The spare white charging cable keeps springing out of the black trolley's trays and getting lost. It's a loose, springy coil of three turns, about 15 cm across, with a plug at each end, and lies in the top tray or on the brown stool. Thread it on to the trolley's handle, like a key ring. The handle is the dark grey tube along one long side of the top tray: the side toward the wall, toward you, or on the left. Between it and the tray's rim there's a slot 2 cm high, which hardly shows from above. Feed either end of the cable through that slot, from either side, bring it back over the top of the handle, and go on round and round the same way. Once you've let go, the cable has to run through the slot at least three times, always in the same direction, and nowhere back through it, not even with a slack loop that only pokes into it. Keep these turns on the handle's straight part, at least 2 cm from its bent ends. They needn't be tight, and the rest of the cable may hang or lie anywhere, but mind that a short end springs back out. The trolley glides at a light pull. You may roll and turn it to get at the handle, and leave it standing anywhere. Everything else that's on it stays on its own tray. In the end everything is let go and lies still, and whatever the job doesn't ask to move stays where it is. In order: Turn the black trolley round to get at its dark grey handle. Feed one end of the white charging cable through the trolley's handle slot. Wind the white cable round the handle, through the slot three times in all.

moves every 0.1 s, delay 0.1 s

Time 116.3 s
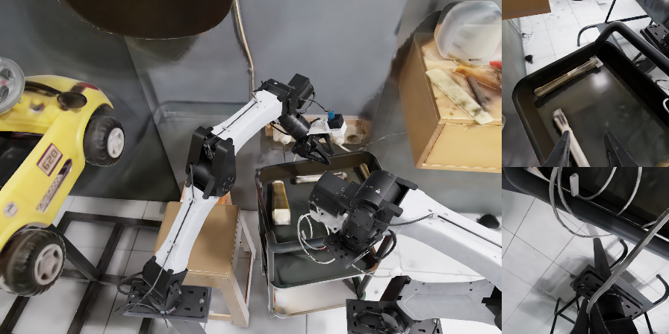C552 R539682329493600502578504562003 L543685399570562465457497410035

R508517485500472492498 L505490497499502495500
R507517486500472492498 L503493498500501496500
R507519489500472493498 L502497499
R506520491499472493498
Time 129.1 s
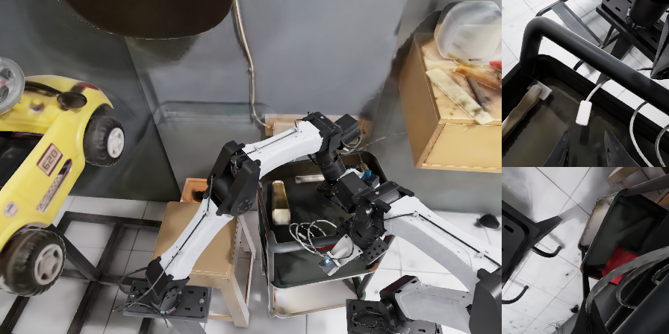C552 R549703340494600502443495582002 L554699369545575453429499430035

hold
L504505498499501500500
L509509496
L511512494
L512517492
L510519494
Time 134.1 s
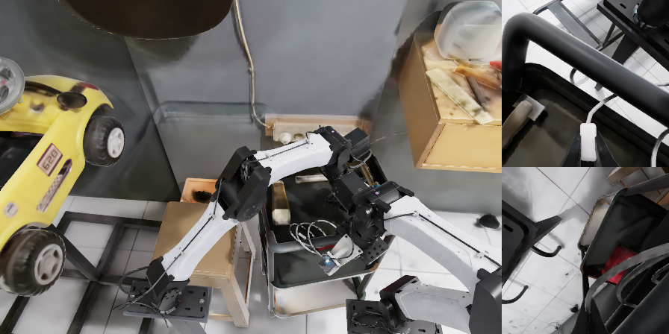C552 R549703341494600503443495582002 L560706364544575451428497431013

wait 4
R501500496500500501515
R501500493500500501515
R502490490500500501512
R505482490 L498502500
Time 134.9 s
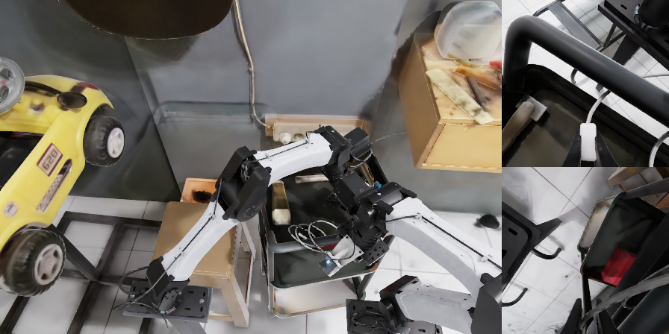C552 R549702339491600502444493582016 L560706364545575452428499431013

R500470487495501503500 L493494511498494500490
R493460486491500508500 L489486522497489498490
R488457483487500512500 L487475532498482498490
R486459478483499513500 L489460535499479497490
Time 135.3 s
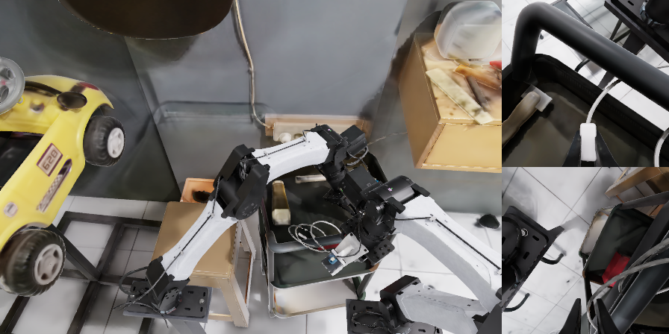C552 R547690335482598497445493583016 L557707370548575454434496425013

R485460475482498514500 L495447533502477496490
R484459474481498515500 L498444530504475496490
R490472481486498510500 L497450528504475498490
R495485487491498505500 L497456530504474499490
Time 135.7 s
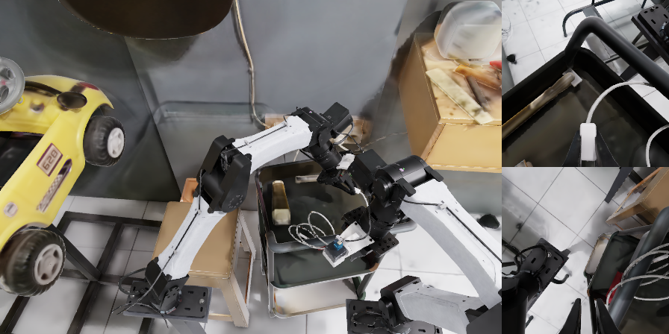C552 R541678330467593482445497584016 L556692380560574468452501412013

R501497490494498501500 L497469526503479499490
R503499493496499499500 L497470527503478498490
R504500496497499498500 L497465529504477497490
R504501497498499497500 L497467525504481497490
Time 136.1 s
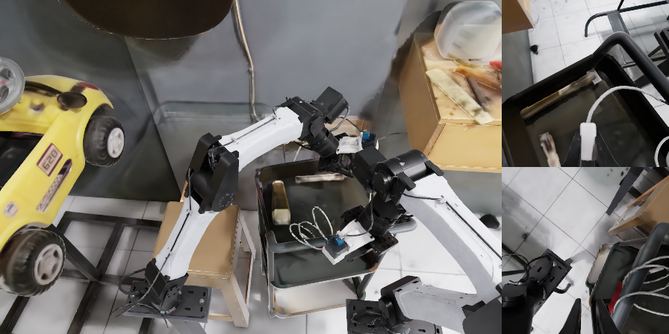C552 R541677328465591478445499583016 L555684387565574482471502404013

R505501497498499497500 L497461528504480494490
R504500497498500497500 L497457532505478492490
R504500497 L498459529505481492490
R504500497 L496457531505479491490
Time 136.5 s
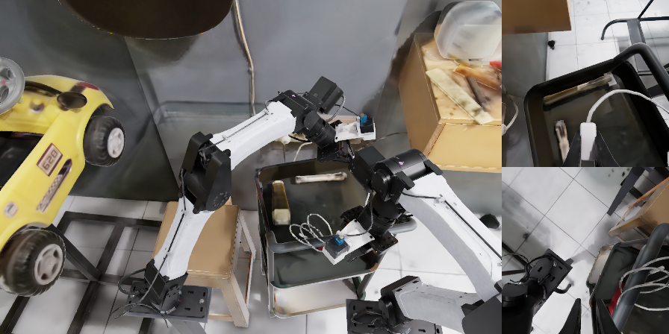C552 R541677328465591477444499583016 L554677394569572494488503401013

R505500497 L495457535505476490490
R504500496 L495464529505481492490
R504500496 L488482529505482495490
R503500495 L481499529505484499490
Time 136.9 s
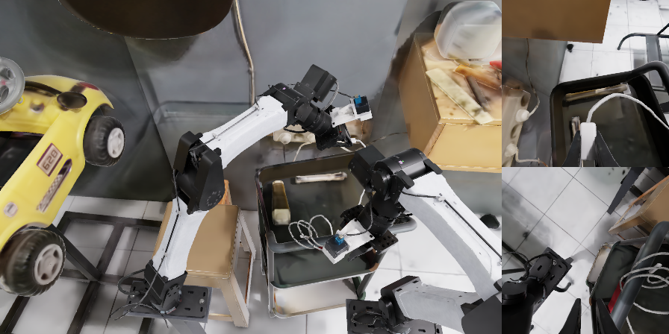C552 R541677329466591478444500583016 L553670402572569507505505400013

R503500495 L479508527504485501490
R502500495 L478514523504487502490
R502500494 L478517517505490502490
R502500494 L479516512505492502490
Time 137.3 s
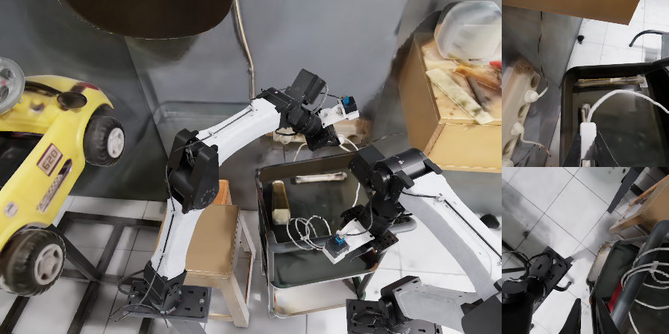C552 R541677329467592478444500583016 L545680406567573513516503401013

R502499494 L482515503505496501490
R502500494 L485514494505499500490
R502500494 L485517486504502500490
R502499495 L487517482504504499490
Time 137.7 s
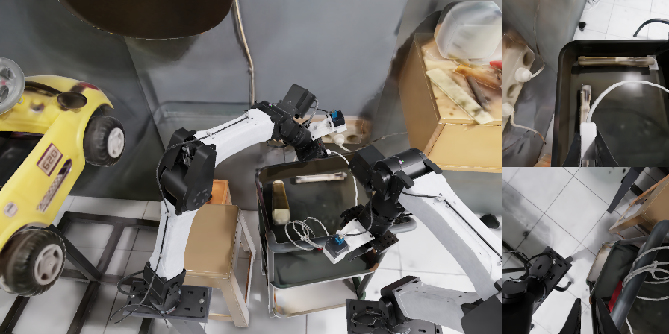C552 R541677329467592478444500583016 L539691403563577512518500402013

R502499494 L488518480504506499490
R502499494 L489518478503508498490
R502500495 L495507485504507497490
R502500495 L496507484504507497490
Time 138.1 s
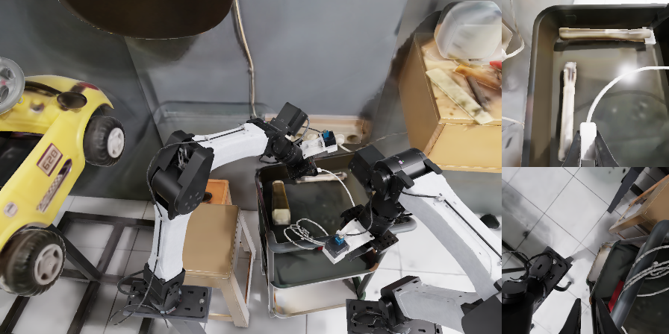C552 R541677329467592478444500583016 L533701396560580506513498401013

R502499495 L496507484504507497490
R502500494 L494512480503507498490
R502500495 L495511481502507498490
R502500495 L498504487503506497490
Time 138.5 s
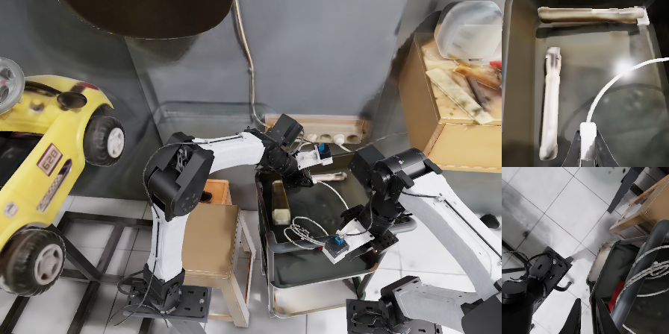C552 R541677329467592478444500583016 L530707392560580503509497400013

R502500495 L502501490503505496490
R502500494 L504500491503504496490
R502499495 L505502491503504497490
R502500495 L504503492503504497490
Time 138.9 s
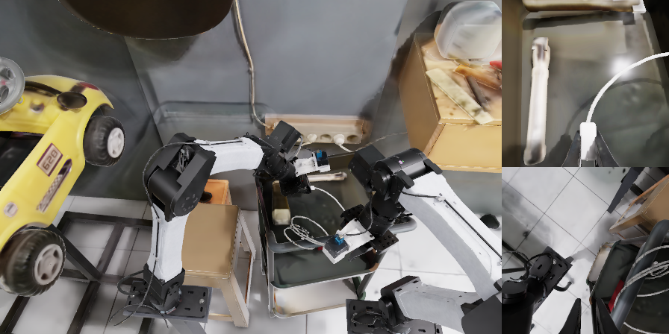C552 R541677329467592478444500583016 L529710390561580501507497400013

R502500495 L504503492503504498490
R502500495 L504505490502504498490
R502499495 L504507490501504499490
R502499495 L503509489501504499490
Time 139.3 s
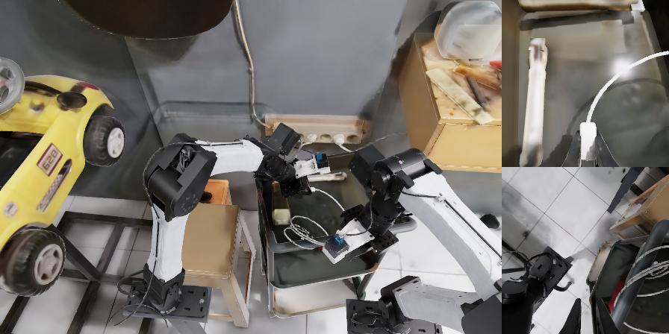C552 R541677329467592478444500583016 L530711390562579502506498400013

R502500495 L502508491501503499490
R502500495 L501508491
R502500495 L502506493
R502500495 L502504493
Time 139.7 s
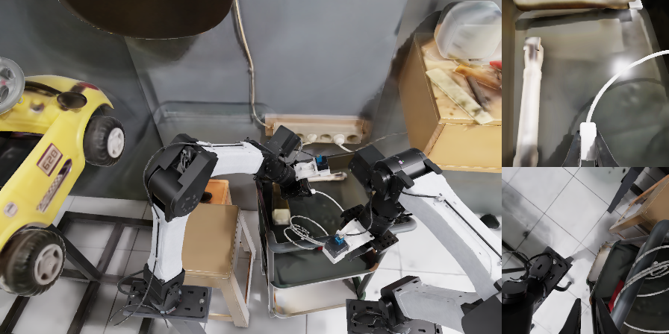C552 R541677329467592478444500583016 L530712389562578501505498400013

R502500494 L502504493
R502500495 L502504493
R502499495 L501504494
R502499495 L501502496
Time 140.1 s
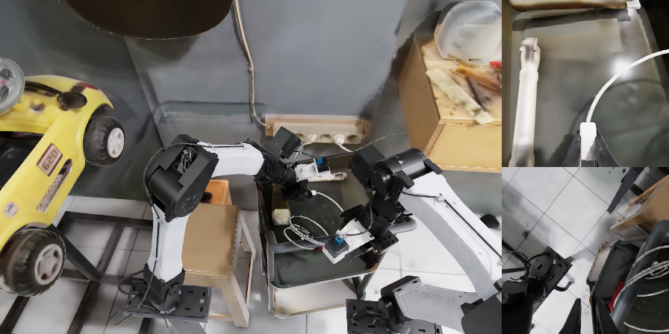C552 R541677329467592478444500583016 L531712388562578501503498400013

R502499495
R502500495
R502500495
R502500495
